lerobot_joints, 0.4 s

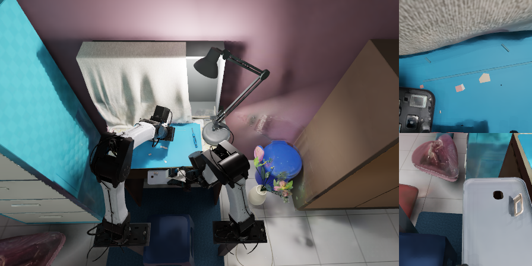R joints 32 115 30 38 -50 -42, 216 56 -5, -4 88 -48, 100 5 2, 1. L joints -20 113 74 -23 -4 -9, 445 84 50, 46 -9 -88, -17 -99 1, 62. Camera -168 -46 977, 55 -3 -83, -3 -100 2
{"right_j1.pos": 31.9, "right_j2.pos": 115.3, "right_j3.pos": 29.6, "right_j4.pos": 37.6, "right_j5.pos": -49.9, "right_j6.pos": -42.1, "right_grip.pos": 1, "left_j1.pos": -19.7, "left_j2.pos": 113.4, "left_j3.pos": 74.3, "left_j4.pos": -22.8, "left_j5.pos": -3.9, "left_j6.pos": -9.3, "left_grip.pos": 66}

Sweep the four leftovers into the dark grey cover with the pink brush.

{"right_j1.pos": 32.5, "right_j2.pos": 116.3, "right_j3.pos": 29.9, "right_j4.pos": 37.3, "right_j5.pos": -50.9, "right_j6.pos": -41.4, "right_grip.pos": 0, "left_j1.pos": -19.6, "left_j2.pos": 115.3, "left_j3.pos": 74.6, "left_j4.pos": -23.1, "left_j5.pos": -4.1, "left_j6.pos": -9.1, "left_grip.pos": 23}
